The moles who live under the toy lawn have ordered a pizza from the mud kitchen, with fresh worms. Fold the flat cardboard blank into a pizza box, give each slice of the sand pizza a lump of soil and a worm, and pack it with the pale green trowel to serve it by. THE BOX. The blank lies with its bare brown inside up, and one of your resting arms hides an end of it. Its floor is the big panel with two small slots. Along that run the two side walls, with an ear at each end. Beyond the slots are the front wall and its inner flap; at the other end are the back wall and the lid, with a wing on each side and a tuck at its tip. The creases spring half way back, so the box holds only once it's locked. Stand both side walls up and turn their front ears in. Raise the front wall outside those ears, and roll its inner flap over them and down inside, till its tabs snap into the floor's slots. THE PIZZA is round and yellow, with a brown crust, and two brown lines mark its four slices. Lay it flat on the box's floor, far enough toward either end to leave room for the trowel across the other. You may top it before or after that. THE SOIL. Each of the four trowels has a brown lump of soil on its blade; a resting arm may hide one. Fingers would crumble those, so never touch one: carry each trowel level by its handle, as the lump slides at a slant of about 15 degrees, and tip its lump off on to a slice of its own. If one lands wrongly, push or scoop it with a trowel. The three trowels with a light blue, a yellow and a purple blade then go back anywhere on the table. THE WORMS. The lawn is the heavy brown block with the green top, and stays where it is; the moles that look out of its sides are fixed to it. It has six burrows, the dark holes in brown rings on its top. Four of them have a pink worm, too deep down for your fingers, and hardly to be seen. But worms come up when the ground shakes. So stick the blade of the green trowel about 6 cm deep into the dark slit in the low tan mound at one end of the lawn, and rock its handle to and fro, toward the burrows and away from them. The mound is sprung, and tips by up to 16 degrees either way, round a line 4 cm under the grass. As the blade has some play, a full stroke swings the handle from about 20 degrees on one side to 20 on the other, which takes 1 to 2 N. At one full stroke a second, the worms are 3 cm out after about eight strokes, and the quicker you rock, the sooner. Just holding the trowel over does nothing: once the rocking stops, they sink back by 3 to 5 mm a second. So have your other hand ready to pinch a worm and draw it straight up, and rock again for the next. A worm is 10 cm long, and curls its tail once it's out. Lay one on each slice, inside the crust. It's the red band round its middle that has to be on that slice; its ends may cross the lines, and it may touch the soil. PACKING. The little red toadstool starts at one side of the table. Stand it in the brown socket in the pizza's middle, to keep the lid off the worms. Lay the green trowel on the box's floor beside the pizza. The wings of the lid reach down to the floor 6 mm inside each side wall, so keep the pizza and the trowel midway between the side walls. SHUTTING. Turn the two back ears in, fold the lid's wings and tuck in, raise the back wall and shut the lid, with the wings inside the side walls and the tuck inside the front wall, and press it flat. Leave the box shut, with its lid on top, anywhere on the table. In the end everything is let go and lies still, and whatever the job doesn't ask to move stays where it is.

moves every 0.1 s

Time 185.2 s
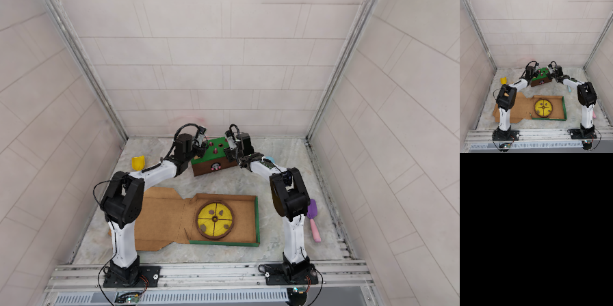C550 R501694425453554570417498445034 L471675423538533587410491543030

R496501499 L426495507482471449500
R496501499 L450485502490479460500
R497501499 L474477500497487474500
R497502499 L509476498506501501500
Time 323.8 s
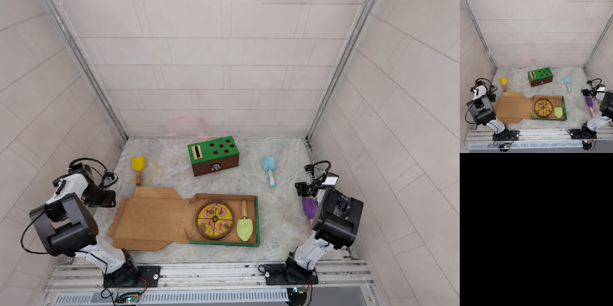C550 R599717386487569572401499483064 L371707350503600509400503496042

R496517494497501501500 L502495505505501498500
R496518494497501501500 L503495504504501497500
R495519492496501501500 L504495503504501497500
R496517494497500501500 L504496503503501497500
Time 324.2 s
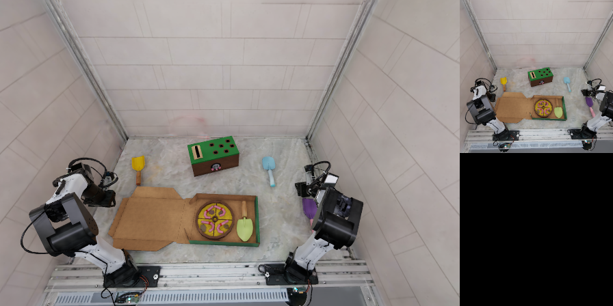C550 R599717386488568572401499484064 L370707350502599510400503497042

R496516494497500501500 L504496503503501497500
R496516495497500501500 L504496503503501497500
R496516495497500501500 L504496502503501497500
R496516495497500501500 L504496503503500497500
R496516495497500501500 L504496502503500497500
R496516495497500501500 L504496502503500497500
R496514495497500501500 L504496502503500497500
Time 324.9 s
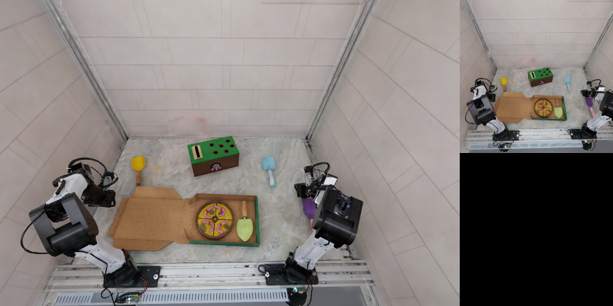C550 R599720385487570571401498484064 L370707350502599510400503497042

R497508497 L504496502503500497500
R499502499 L505496502503500497500
L504496502503500498500
L503496501
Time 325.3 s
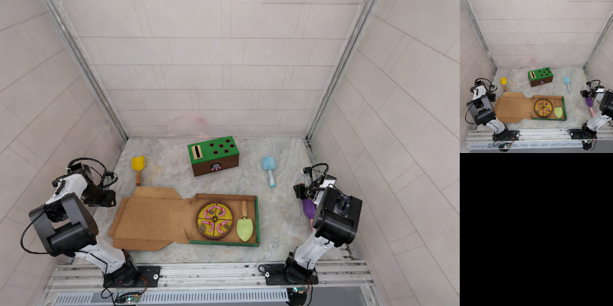C550 R598721385487570570401498484064 L371707351504599511400504497042

L503496501
L502496501
L502495501
L502495501
L502495501
L502495501
L502495501
L502495501
L501496501
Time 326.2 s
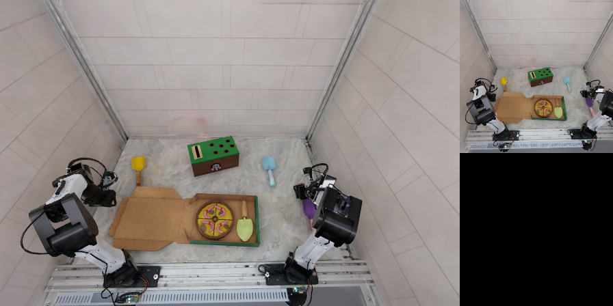C550 R598722385487570570401498484064 L371707351505599512400505497042

L501496500
L501497500
L501498500
L500498500
L500498500
L500497500
L500497500
L500497500
L500497500
L500497500
L500498500
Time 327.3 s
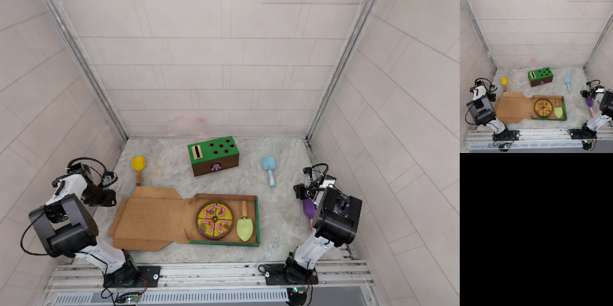C550 R598722385487570570401498484064 L371707351505599513400505497042

hold
hold
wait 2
R501500500500500500495
R500500500500500500495
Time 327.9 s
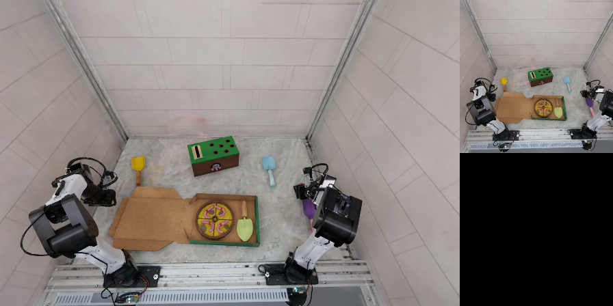C550 R598722385487570570401498484061 L371706351504599513400505497042

R500500500500500500494
R501500500500500500494
R500500500500500500494
R500500500500500500494
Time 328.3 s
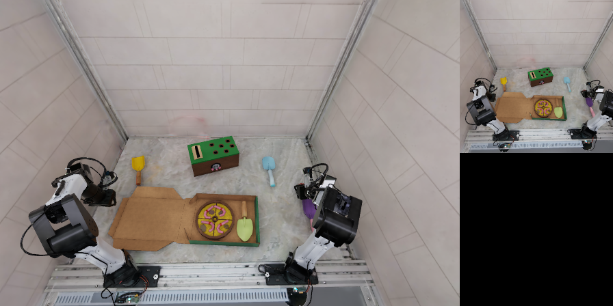C550 R598722385487570570401498484053 L371706351504599513400505497042

R500500500500500500494
R501500500500500500494
R500500500500500500494
R500500500500500500494
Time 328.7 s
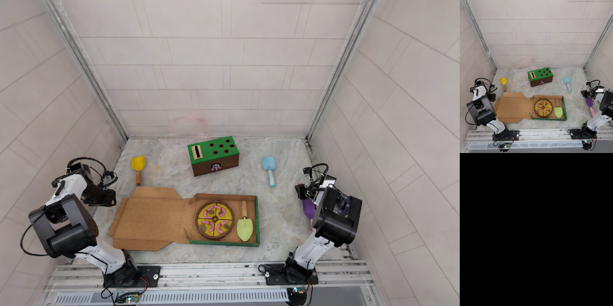C550 R598722385487570570401498484044 L371706351504599513400505497042

R500500500500500500494
R501500500500500500494
R500500500500500500494
R500500500500500500494
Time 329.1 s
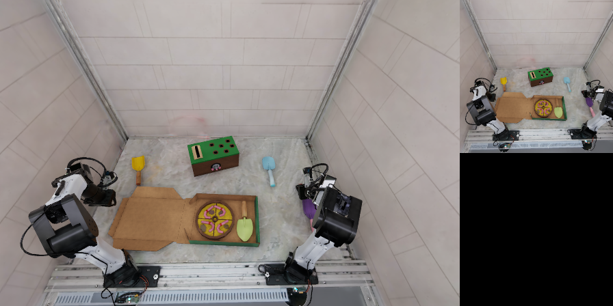C550 R598722385487570570401498484036 L371706351504599513400505497042

R500500500500500500494
R500500500500500500494
R500500500500500500494
R500500500500500500495
